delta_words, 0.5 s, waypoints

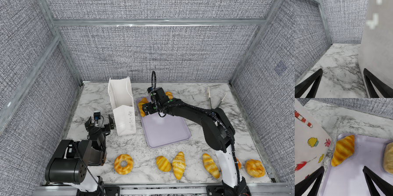R 15 792 572, -41 74 53, 86 13 49, 92. L -262 746 464, -21 14 97, 98 8 20, 93. Camera 880, 0 78 63, 100 0 0

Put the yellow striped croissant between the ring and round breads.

R left 35 down 61 away 47 tipaway 1 tipleft 1 open 1 L right 0 tipaway 0
